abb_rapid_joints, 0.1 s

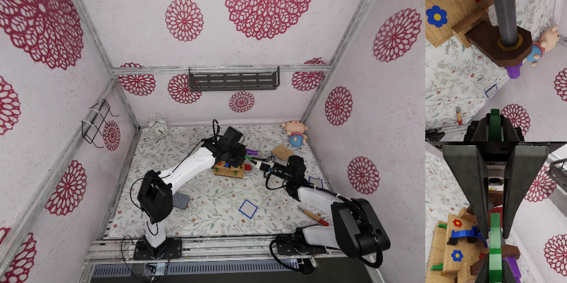R joints 9 76 26 40 -45 -47, 322 -130 205, 57 81 -12, 67 -37 65, 10. L joints -46 107 96 -36 11 -104, 330 -87 221, 33 -62 -71, 67 -37 64, 16. Camera -133 65 891, 64 -1 -77, -3 -100 -1
T_ROB_R: MoveAbsJ [9.4,75.9,25.7,40.3,-45.2,-46.9], vmax, fine, tool0;
T_ROB_R: g_MoveTo 9.8;
T_ROB_L: MoveAbsJ [-46.1,107.5,96.2,-35.5,11.3,-103.9], vmax, fine, tool0;
T_ROB_L: g_MoveTo 15.8;

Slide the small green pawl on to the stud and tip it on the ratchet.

T_ROB_R: g_MoveTo 0.0;
T_ROB_L: g_MoveTo 0.0;
